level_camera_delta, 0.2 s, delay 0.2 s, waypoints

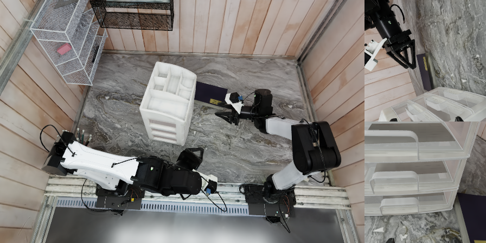R 157 809 485, -91 28 31, 31 -4 95, 46. L 52 722 248, 56 51 66, -34 86 -38, 47. Camera 934, 0 88 47, 100 0 0

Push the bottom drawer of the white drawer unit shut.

R519493461494493501501 L501500500499500500500
